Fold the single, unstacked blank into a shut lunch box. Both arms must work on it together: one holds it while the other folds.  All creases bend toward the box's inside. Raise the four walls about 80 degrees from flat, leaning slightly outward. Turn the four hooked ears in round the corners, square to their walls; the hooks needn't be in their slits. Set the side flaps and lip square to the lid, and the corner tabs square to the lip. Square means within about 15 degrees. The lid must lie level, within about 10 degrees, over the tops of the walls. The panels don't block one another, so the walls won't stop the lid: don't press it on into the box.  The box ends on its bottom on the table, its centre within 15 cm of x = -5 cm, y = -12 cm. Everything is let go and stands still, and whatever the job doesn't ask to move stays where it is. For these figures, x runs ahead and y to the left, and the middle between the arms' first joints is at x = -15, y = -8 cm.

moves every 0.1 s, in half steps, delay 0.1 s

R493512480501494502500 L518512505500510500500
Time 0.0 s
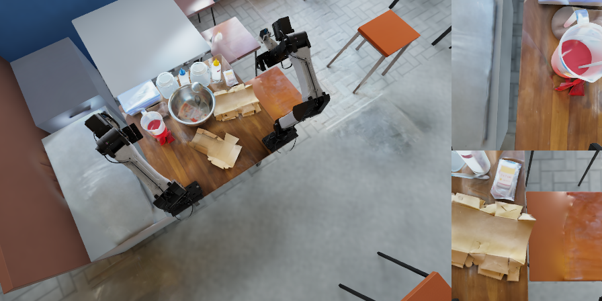C572 R544709426474588539584502554095 L394708329471588539582501558094

R487524460502488503500 L537522508497518500500
R481536438503482505485 L557534511498526501491
R474534428507480507485 L565530516502532503491
R472528436509480509492 L559524515503530505495
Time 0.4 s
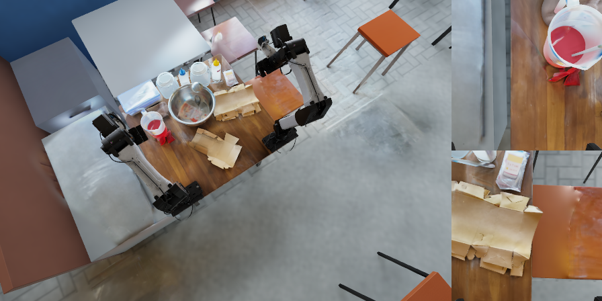C572 R543714419472589536582502558084 L401714330477590538586501551088

R470530440509482509488 L557522519505528504492
R470534440507484510488 L559528522505528504492
R470538436507486510494 L565534523504528502500
R479524456506494508500 L544520518505520504500
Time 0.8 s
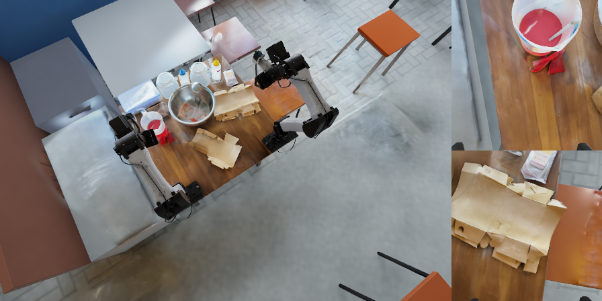C572 R538721407465587535573502568069 L411720332483590540593501536078

R481522459506494508488 L541518517505518504493
R479528456506494508488 L545522520505518504493
R475542440505490507494 L560532519504520502500
R483526455505496507500 L542520515504514502500
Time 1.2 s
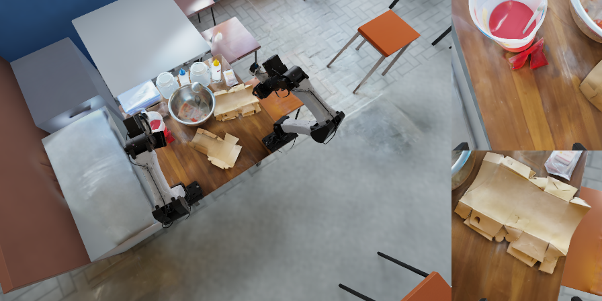C572 R535727398459585533566503575058 L420725334489590541597502523072

R485524461505500507488 L539520514506512501492
R484528460506500508488 L544522518507514503492
R477542443505494507494 L560534519504520502500
R486528463505502507500 L543520516504514502500
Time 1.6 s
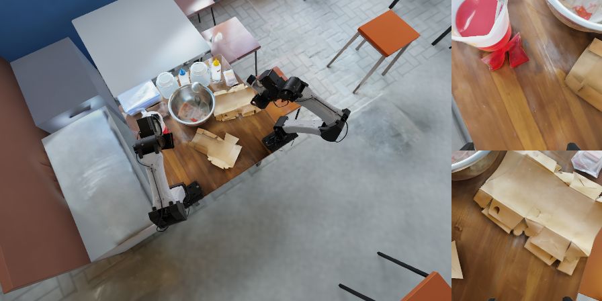C572 R531734386454584529557503582046 L431732336495591541600501509064

R484524467506506508488 L538520520506512501493
R482526464506506508488 L544524521506512501493
R478538447506498508494 L558534520503518500500
R485526469504506509500 L543522516506512501500
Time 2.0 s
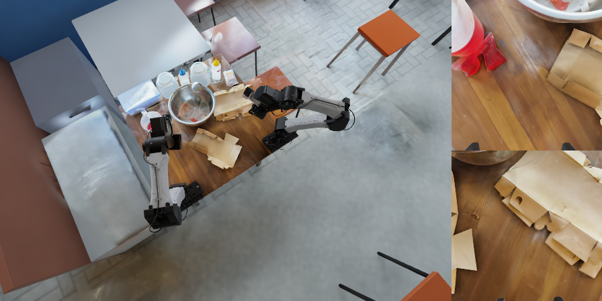C572 R528740376451583526549502587035 L440737338500591540600501498058

R483524473505508511488 L540520519506512501492
R479524466506506513488 L545526522506514501492
R475534447506498513494 L558534523504518499500
R480526468505504511500 L544526521504514499500
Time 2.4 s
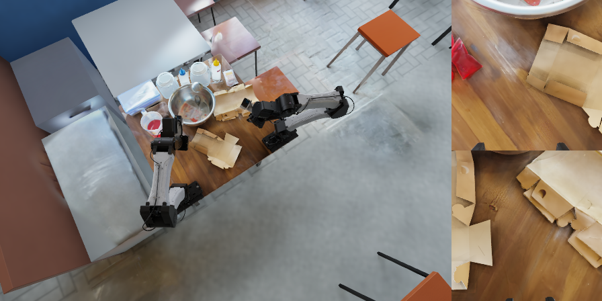C572 R526746367447581524543501590023 L448742339505591540599501487050

R478526472504508512488 L542526522504512499492
R475526464505506514488 L549528524504514499492
R471536445506498513494 L562538525503520500500
R476526463505502511500 L547528521502514499500
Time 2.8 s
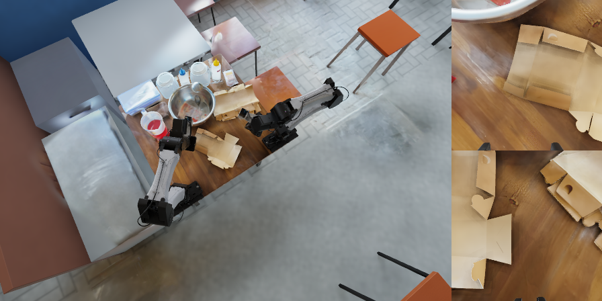C572 R523752358445580523538500592012 L457748341509592539597500476042

R474520470502504513488 L542524522504514499493
R474516470501502516488 L539520521504514499493
R475518464503496515500 L543526519504516499500
R477518467504496512500 L540526516502514499500
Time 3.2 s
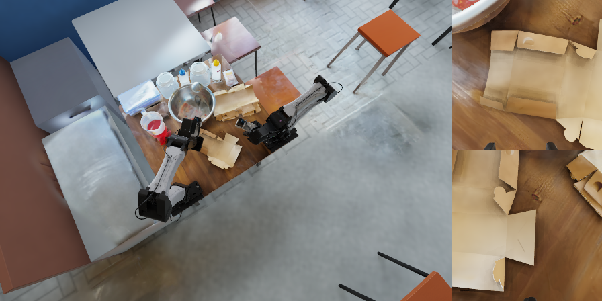C572 R520756352442579521535501594000 L462751343512592538595500469036

R482510481504502509500 L528516515503510498500
R484506487502502510500 L523510516503510498500
R486502490502500510500 L521508512503510498500
R489506491504500509500 L523510508502512499500
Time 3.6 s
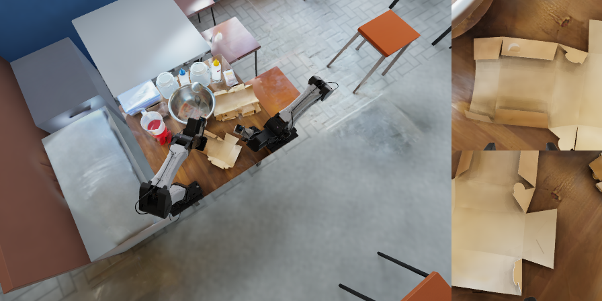C572 R518760348440578520532500595000 L466754345514592537593500464036

R491508491505498507500 L522512507500512500500
R493508493506498505500 L521512505500512500500
R491506494505500507500 L521512505500512500500
R491506494506500505500 L521510505502512499500
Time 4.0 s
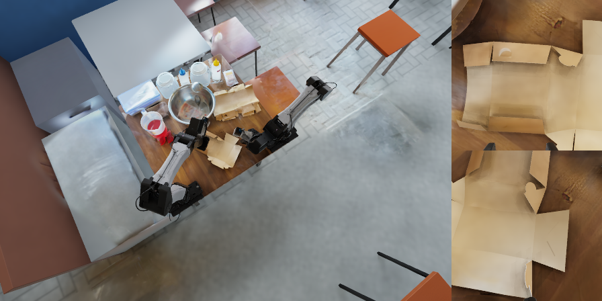C572 R517761345439577518529501596000 L469756345515592536592501460036

R493504497506500505500 L517508503500510497500
R495500503506502505500 L511506502500508497500
R497498507505502507500 L508504501500506497500
R500498510505504504500 L506504501
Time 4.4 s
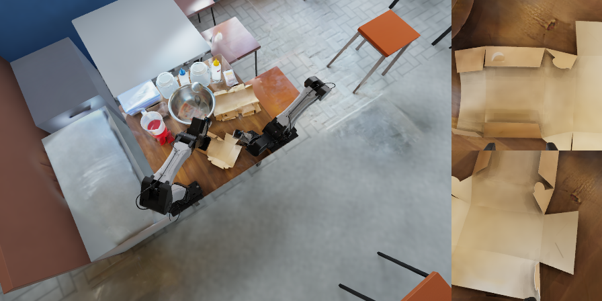C572 R516762343437576517528501596000 L470757346517592536590500457036

R500498510505504504500 L506504501
R500498510505504504500 L504504499
R500498510505502504500 L504502499
R501500509
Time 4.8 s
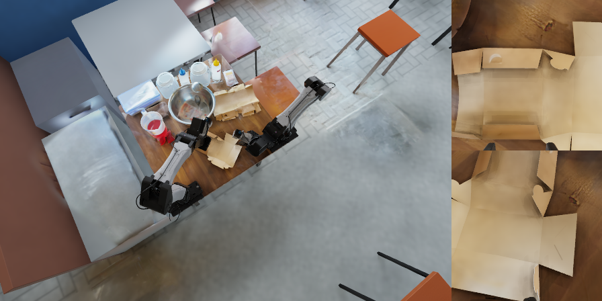C572 R516762344437575519528500596000 L471757346518592536590500456036

R501500504
hold
hold
hold
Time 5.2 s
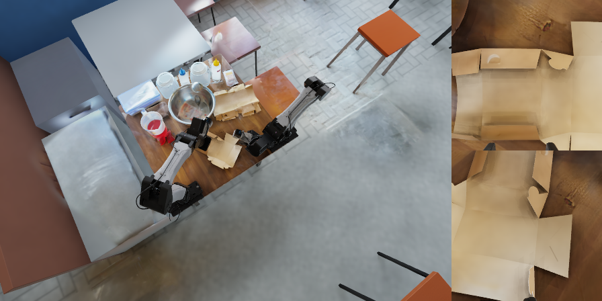C572 R516762344436574520529499596000 L471757346518591536590500456036

hold
hold
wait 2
R491504511493498490500 L501516504
R480510521486496483500 L501534509
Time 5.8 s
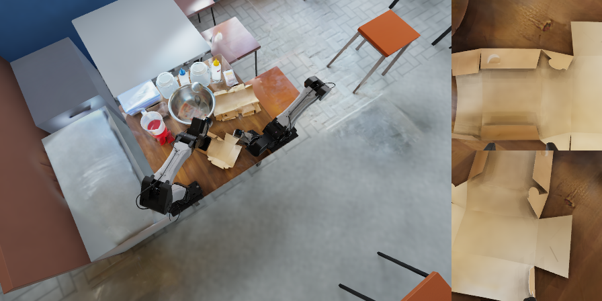C572 R516762345436574520529499596000 L471757346518591536590500456036

R465518534477490474500 L503558515
R459524531470480467500 L505570521
R453524523467472467500 L509568528
R450520506467466470500 L510556532508500497500
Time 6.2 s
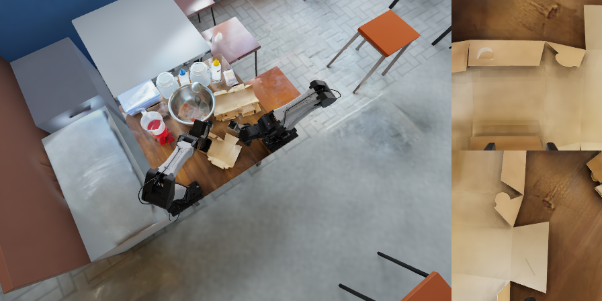C572 R512767357451585517536503593000 L471770346517593532590499455036

R453506489468466479500 L510536532510500498500
R455500485468468486500 L509526530510500498500
R462498488469472487500 L507520524509500499500
R468498493474478487500 L504520519506500498500
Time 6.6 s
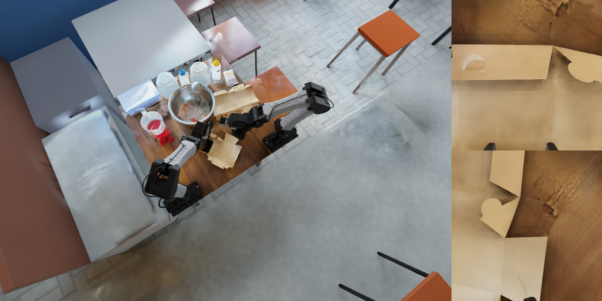C572 R506769360461592502530511595000 L472776349517592534590499455036

R478496489479480490500 L502514513
R489494484485484496500 L502512513
R495494482487488499500 L502512510
R494494485490490500500 L500510507
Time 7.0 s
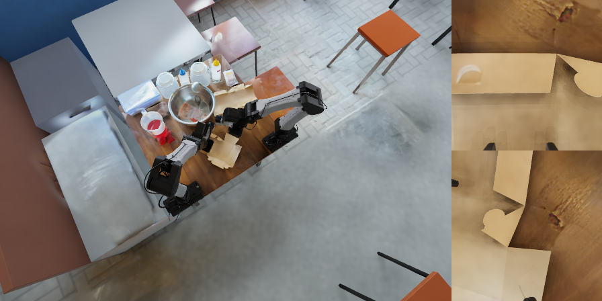C572 R504769360465593495525514596000 L473779351518592535589500455036

R494494487490492500500 L499510506
R493494490493494500500 L501510504
R493494493493496500500 L500512503
R494494495 L499514498
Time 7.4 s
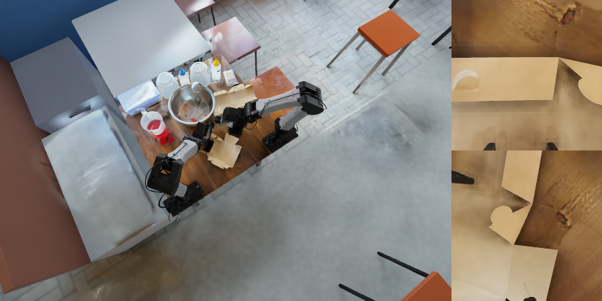C572 R504769359465593492523517596000 L473780351518592535589500455036

R498498497 L499510498
L500504500
hold
hold
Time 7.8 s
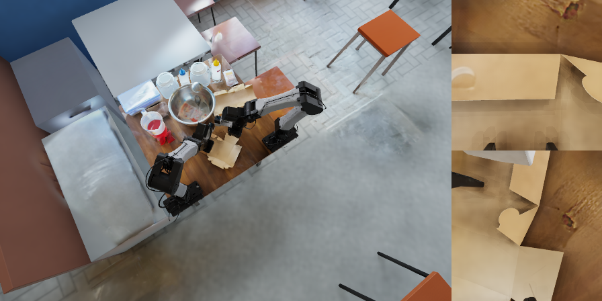C572 R503768358465593490522519596000 L473781351518592536589500455036

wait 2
L497508500
L498514497
L498512497
L498512494
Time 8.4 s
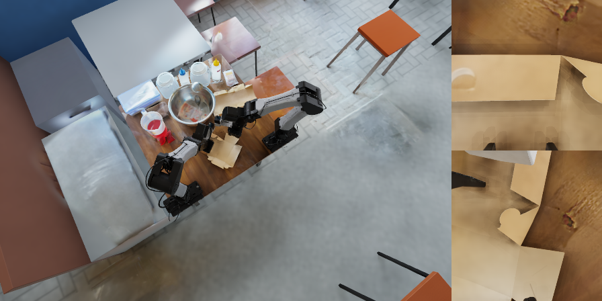C572 R503768358465593490522519596000 L473781351519591537589500455036

L497512492
L497512492
L497512492
L497512492
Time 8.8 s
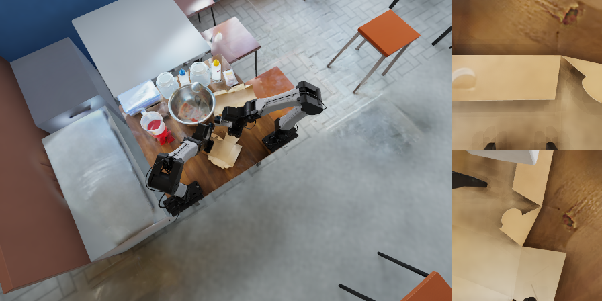C572 R503768358465593490522519596000 L473782351519591537589500455036

L497512492
L497512492
L492512481497496502500
L487510470497492502500
L473510448496480501500
L462512424492470503500
L457512411490464502500
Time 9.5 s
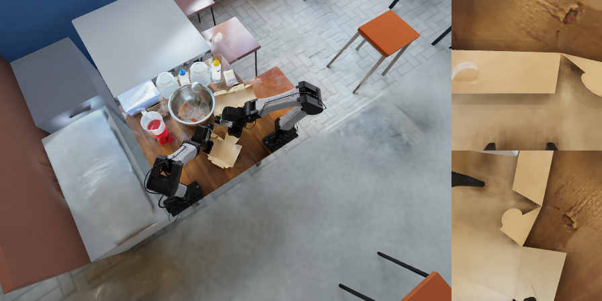C572 R503768358465593490522519596000 L472781349519589541591500458036

L458512415488462504500
L460512425486464505500
L464512438487468506500
L465512444487472506500
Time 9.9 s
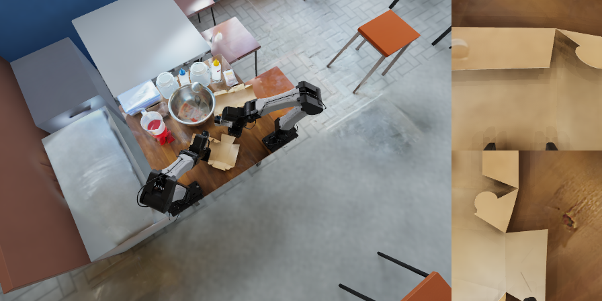C572 R503768358465593490522519596000 L469781339515589543595499470036

L467512450489476505500
L470512453489478505500
L472512456490482507500
L475512457489484508500
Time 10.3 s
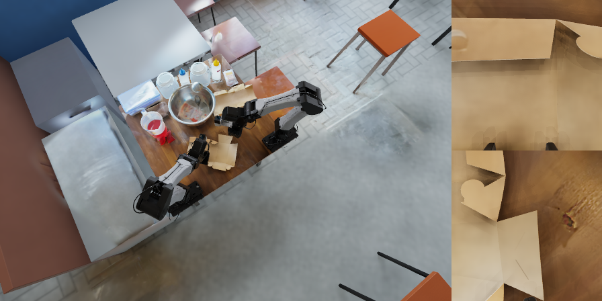C572 R503769358465593490522519596000 L467781335512589544598498479036

L475512457489484508500
L473512458487484506500
L475512464489486505500
L477512470490488507500
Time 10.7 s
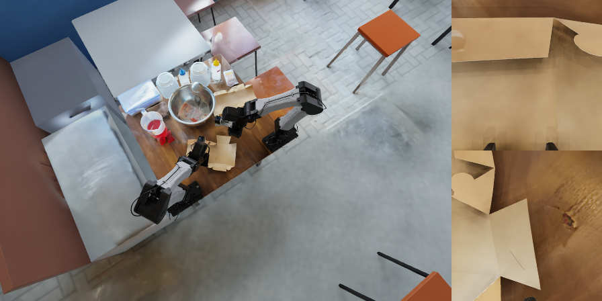C572 R503769358465593490522519596000 L466781332509589544599498483036

L479512473490492507500
L480512475490494507500
L480512475490494507500
L480512475490494507500
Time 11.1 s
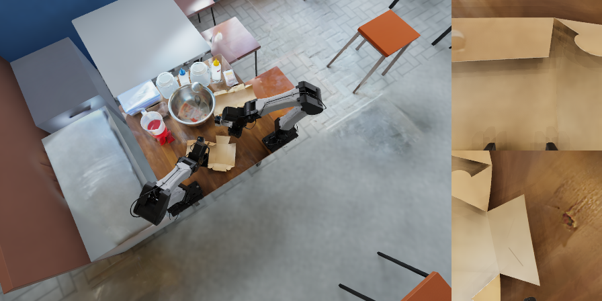C572 R503769358465593490522519596000 L465781332509589544599498485036

L482510478490494507500
L486510480492496506500
L489510484492498506500
L490510485492498506500
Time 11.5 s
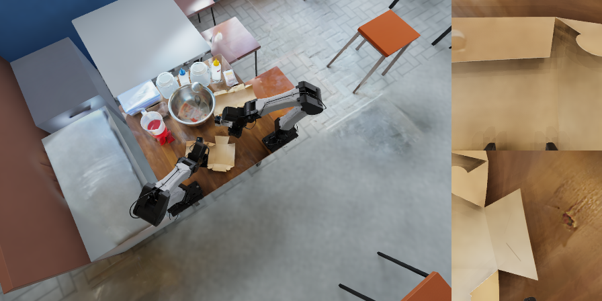C572 R503769358465593490522519596000 L464781331507590543599498487036

L491508487493500505500
L491508487493500505500
R492512506505496507500 L496500501493494505500
R485526513508492511500 L503490515493488505500
R478540520511488519500 L492488527495490503500
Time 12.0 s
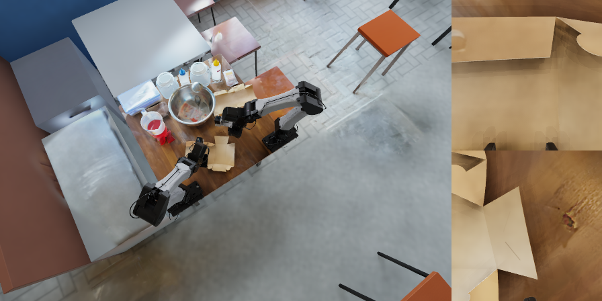C572 R504770358464593490522519596000 L464781331506590542599499488036

R470540526513486522500 L487484541498494501500
R463532528513486525500 L483486541
R462512519510490522500 L491486536506500498500
R463504516512488524500 L500486534508504497500
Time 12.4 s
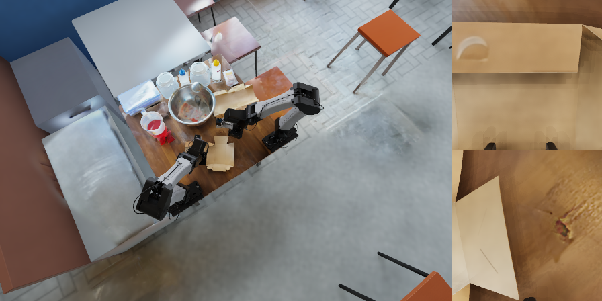C572 R503778361460591491516516597000 L461782332501593537600501494035

R466504514512488524500 L504488534509506496500
R474510516512488521500 L504488537509504496500
R479510515511490516500 L504488537510504498500
R476504514509492516500 L505492535510504498500
